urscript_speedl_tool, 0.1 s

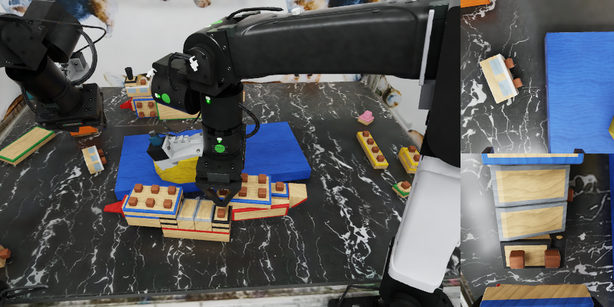R -10 381 340, 0 100 0, 10 0 100, 64. L -279 349 473, 1 88 47, 99 -6 10, 51. Camera 505, 0 67 74, 100 0 0

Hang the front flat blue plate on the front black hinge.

speedl(in_tool([-0.003, -0.003, 0.056, 0.00, 0.00, 0.00]), a=5) # right
rq_move(191) # right
speedl(in_tool([0.000, 0.000, 0.000, 0.00, 0.00, 0.00]), a=5) # left
rq_move(112) # left
